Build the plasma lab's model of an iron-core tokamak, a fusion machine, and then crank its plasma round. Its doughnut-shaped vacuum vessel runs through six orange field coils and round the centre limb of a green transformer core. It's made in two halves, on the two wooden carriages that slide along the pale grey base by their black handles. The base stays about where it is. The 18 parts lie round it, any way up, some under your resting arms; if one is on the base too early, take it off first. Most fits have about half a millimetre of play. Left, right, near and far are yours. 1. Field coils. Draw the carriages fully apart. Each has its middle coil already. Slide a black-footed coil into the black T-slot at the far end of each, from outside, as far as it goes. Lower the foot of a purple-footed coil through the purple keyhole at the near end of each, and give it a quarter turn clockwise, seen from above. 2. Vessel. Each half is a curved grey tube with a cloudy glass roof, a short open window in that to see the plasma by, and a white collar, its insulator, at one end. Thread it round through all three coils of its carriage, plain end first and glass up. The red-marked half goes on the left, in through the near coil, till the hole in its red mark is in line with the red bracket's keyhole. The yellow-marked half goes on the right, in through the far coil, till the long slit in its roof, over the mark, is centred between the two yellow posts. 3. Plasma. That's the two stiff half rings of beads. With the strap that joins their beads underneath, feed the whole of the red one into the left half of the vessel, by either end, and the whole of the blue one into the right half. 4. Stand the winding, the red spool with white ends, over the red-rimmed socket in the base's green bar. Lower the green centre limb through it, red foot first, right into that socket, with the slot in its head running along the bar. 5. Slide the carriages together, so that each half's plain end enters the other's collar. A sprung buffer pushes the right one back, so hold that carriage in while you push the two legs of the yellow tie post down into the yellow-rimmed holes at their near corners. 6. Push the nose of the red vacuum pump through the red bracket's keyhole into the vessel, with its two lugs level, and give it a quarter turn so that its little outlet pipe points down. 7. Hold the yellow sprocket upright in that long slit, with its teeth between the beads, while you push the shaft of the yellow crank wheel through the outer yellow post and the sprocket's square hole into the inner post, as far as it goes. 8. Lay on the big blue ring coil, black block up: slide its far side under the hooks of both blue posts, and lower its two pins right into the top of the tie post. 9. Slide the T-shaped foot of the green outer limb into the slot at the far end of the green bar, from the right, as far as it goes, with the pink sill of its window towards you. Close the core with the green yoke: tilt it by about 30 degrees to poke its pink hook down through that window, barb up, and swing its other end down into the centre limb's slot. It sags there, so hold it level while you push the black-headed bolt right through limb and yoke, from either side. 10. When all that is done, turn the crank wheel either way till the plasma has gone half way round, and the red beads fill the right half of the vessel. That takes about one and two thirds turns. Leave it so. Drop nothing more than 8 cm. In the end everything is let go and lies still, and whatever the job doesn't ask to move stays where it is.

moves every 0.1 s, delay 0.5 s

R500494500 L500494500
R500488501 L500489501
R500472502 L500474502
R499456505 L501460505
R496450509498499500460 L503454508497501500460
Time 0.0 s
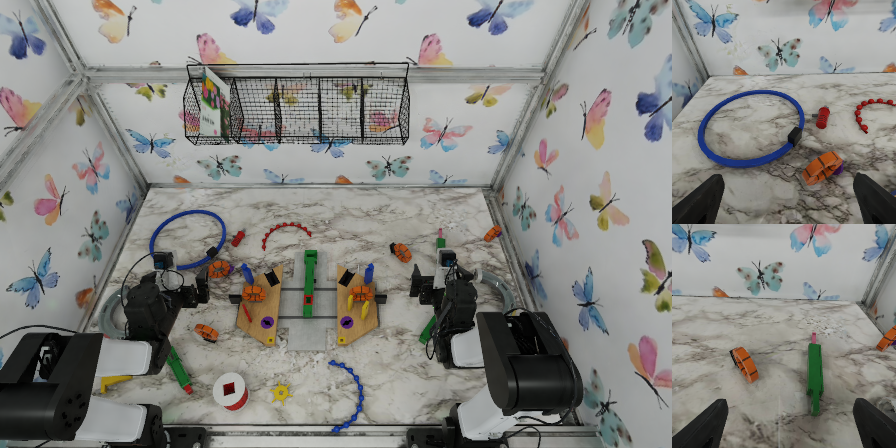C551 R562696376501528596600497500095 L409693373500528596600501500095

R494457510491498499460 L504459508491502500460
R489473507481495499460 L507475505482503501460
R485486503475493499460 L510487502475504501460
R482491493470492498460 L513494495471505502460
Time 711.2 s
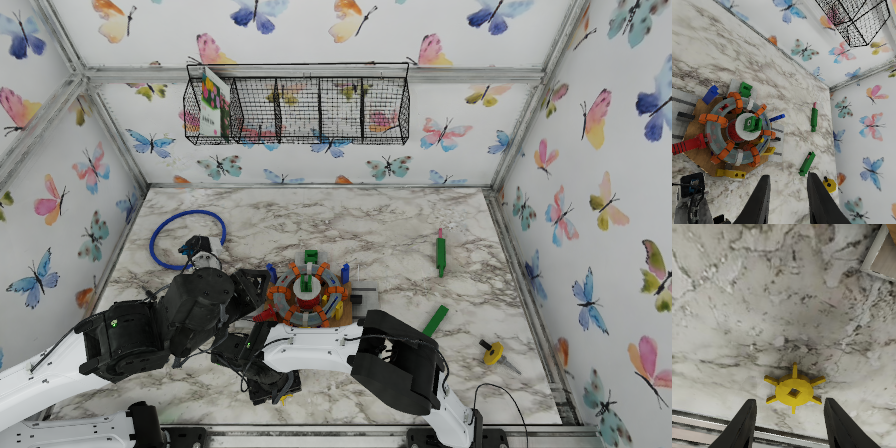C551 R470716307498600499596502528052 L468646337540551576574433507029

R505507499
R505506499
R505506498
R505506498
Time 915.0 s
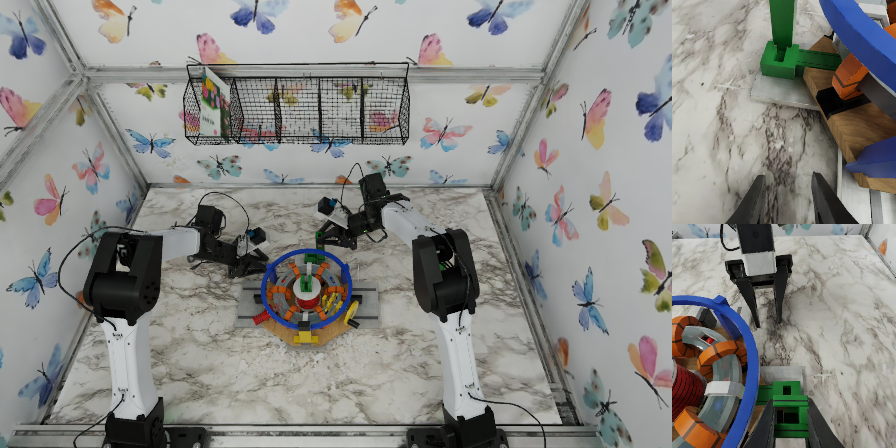C551 R489695396414551499500503600022 L454715389577563514519499402035

hold
hold
hold
hold
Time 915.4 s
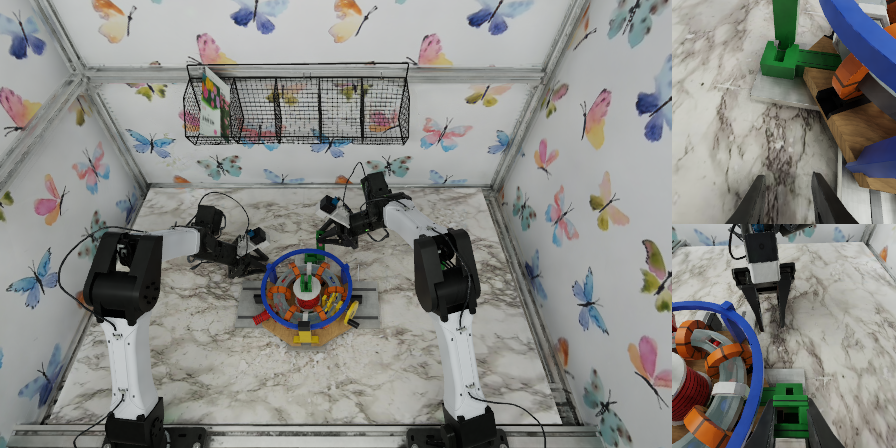C551 R489694396413548498499503600022 L454715389577563514519499402035

hold
hold
hold
hold
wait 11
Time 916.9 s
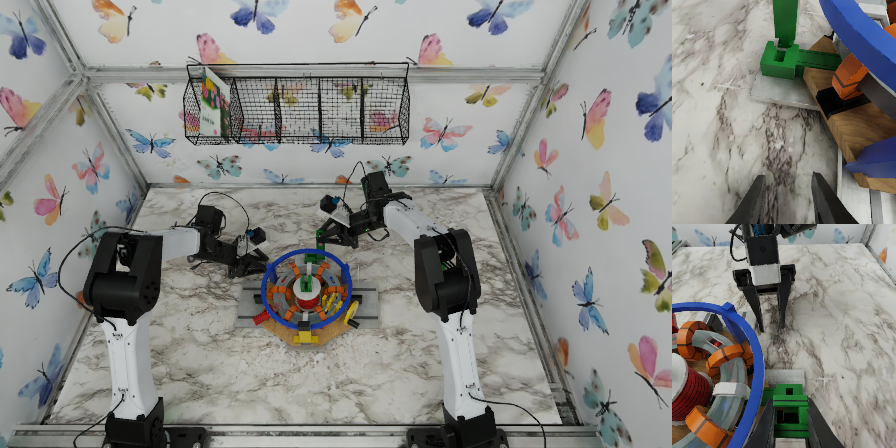C551 R489693396413549498499503600022 L454715389577563514519499402035

R500500501
R500499502501500500490
R499499502
R499499502
R498499502
R498500502
R498500502
R498499503
R497500503
R497500502
R496500502
R495500502
R495500502
R494500502
R494500501
R494500501
R495500501
R495500501
R496501501
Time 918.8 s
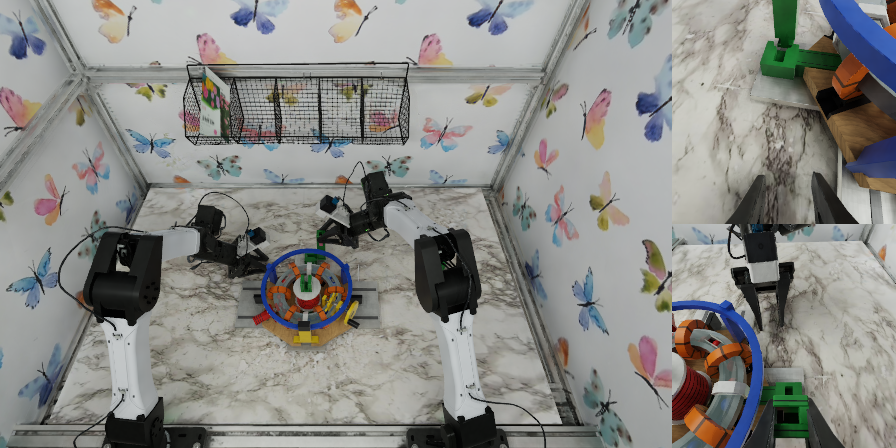C551 R490693396413549499500503600022 L454715389577563514519499402035

R497501501
R499501501
hold
hold
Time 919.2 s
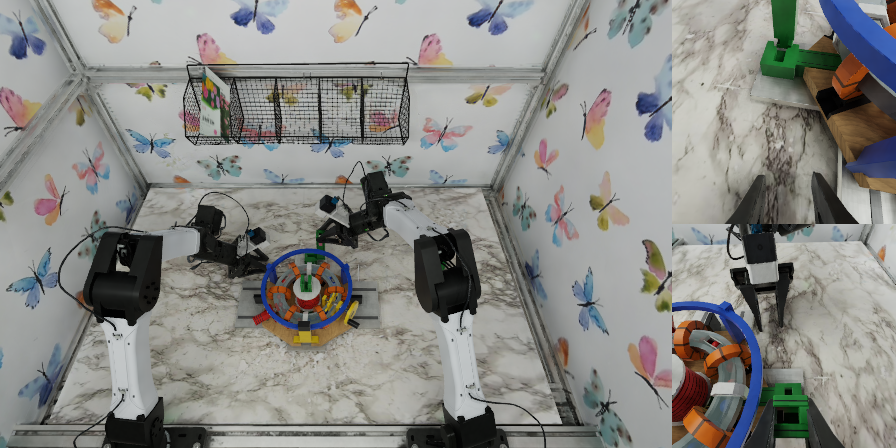C551 R489693396413549499500503600022 L454715389577563514519499402035

hold
hold
hold
hold
